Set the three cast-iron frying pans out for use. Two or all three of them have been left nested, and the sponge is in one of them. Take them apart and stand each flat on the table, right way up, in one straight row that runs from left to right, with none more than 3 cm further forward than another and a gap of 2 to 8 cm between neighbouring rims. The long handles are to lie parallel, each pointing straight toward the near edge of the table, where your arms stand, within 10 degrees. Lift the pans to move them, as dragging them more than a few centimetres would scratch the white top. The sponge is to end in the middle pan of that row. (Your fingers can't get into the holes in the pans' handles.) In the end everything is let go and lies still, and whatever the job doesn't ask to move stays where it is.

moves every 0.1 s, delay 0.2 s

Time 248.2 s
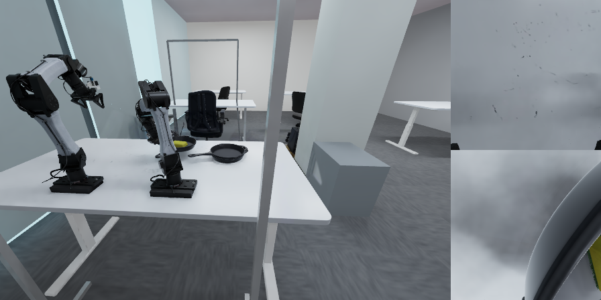C523 R408601491531593522559463572004 L319540496503587549600500493095

R477515514510493503498
R483517515509496503498
R488519515509499502498
R489518517509500503498
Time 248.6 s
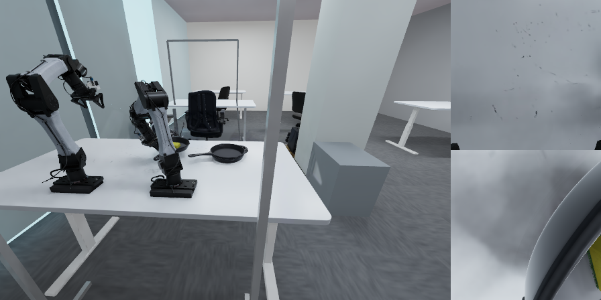C523 R401603489527593526550463579004 L319540496503587549600500493095

R488516518510500504498
R488513519510500504498
R488510519510500504498
R488508518510500504498
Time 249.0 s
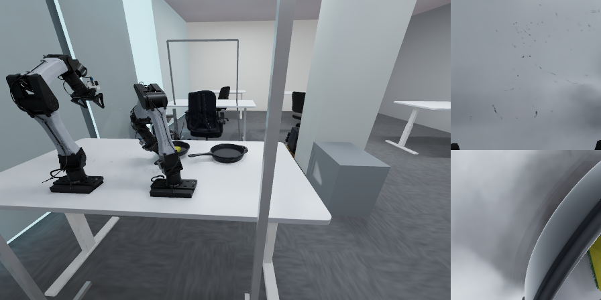C523 R401610488528593526549463579004 L319540496503587549600500493095

R489508518510500504498
R489508517509501503498
R490509517509501503498
R490507517509501503498
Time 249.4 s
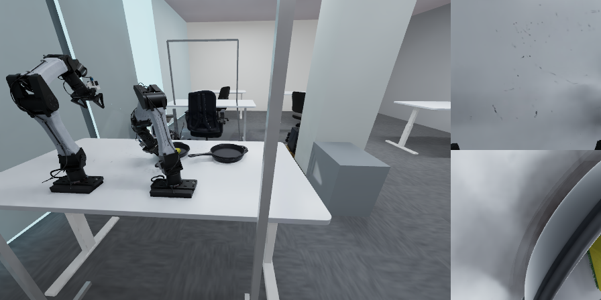C523 R400613489527593527549463579004 L319540496503587549600500493095

R490503516510501503498
R490502515509501504498
R490502515508501503498
R490502515508501504498
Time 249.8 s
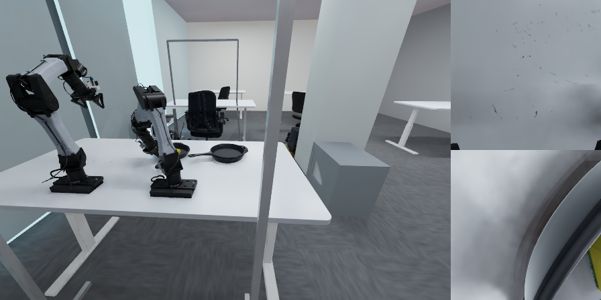C523 R400615489528592527548462579004 L319540496503587549600500493095

R490501515508501504498
R490501514508501504498
R491500512507501504498
R492500511506500503498
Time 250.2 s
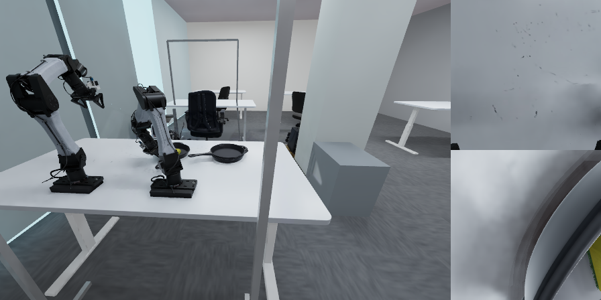C523 R400615490528592528549461578004 L319540496503587549600500493095

R493500509505500503498
R494500508504500503498
R495500506503500502498
R495500504
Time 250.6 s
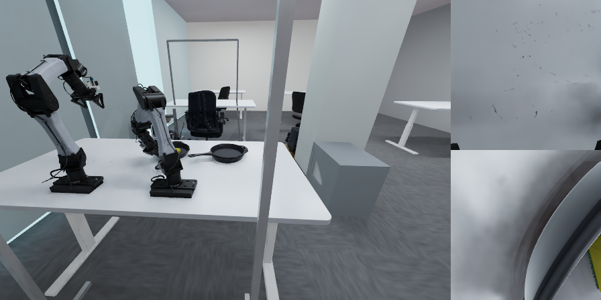C523 R399615492527591531549459577004 L319540496503587549600500493095

R497500502
R497500501
R498500501
R498500500
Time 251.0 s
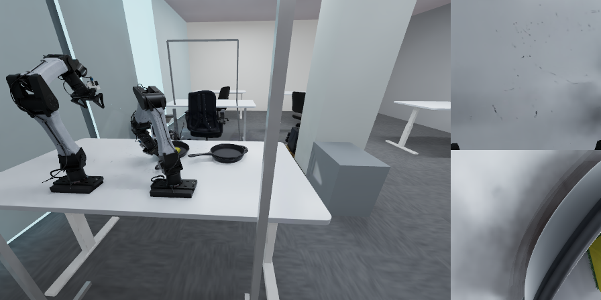C523 R399615493527590534550457575004 L319540496503587549600500493095

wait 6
R498505496497500502498
R497510493495499503498
R496513489493499504498
R495516485490499505498
R494518483489499505534
R494519480488499506534
R495516476486499505523
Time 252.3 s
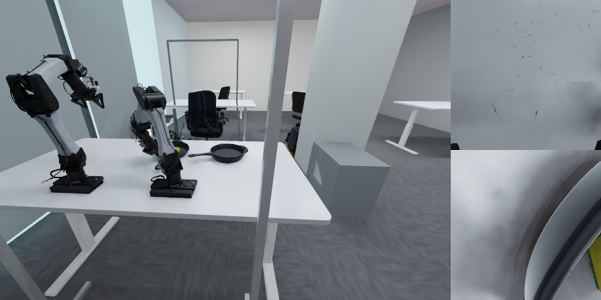C523 R398615494526590535550456575009 L319540496503587549600500493095

R499517465481499503500
R501513459479498502500
R501510456478498502500
R501499452478498501500
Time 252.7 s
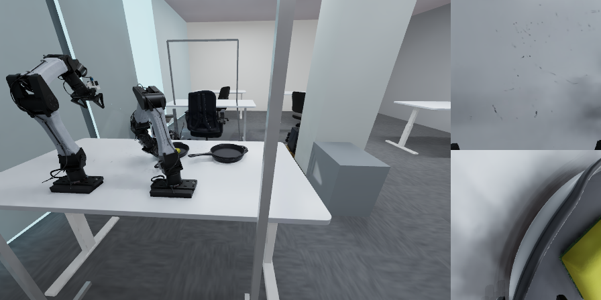C523 R395613498523588542551452571036 L319540496503587549600500493095

R499490449478499501500
R504477451477499500500
R511470453477499499500
R531481454473499500500
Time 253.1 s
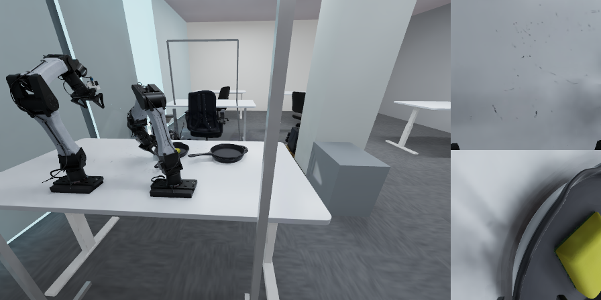C523 R393608496521588543552452571036 L319540496503587549600500493095

R547496453470499500500
R555510452467498501500
R555522451465497502500
R549529448465494504500
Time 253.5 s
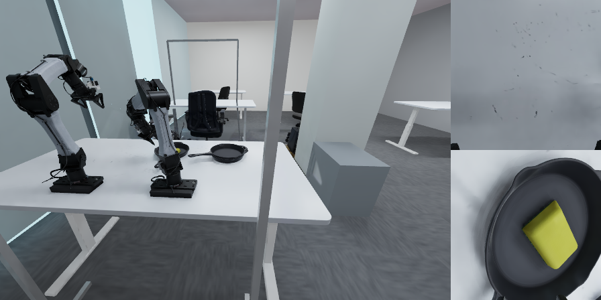C523 R397591496520587545555452569036 L319540496503587549600500493095

R544530448465493507500
R542529449466493509500
R538527451467492511500
R534527451467492513500
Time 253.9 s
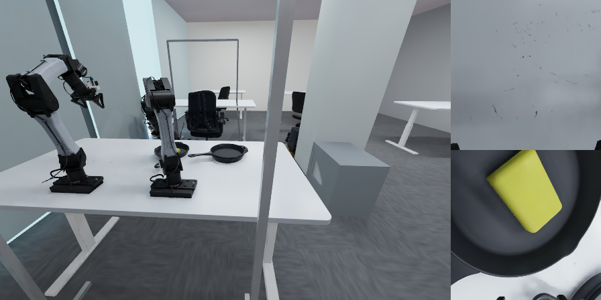C523 R414591496522590537556457570036 L319540496503587549600500493095

R531527450468491514500
R528526450468491516500
R525525450469491518500
R521524451470491520500
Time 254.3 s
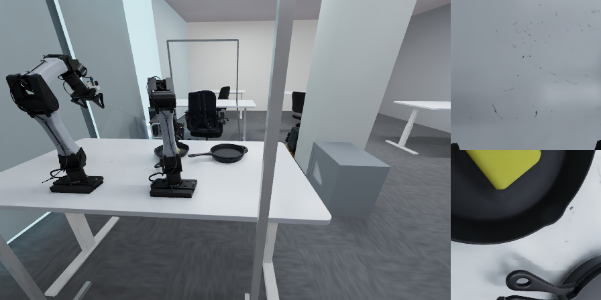C523 R434591496523593528558464573036 L319540496503587549600500493095

R518522453471491522500
R514520456473491523500
R511519460474491525500
R509520462474491526500
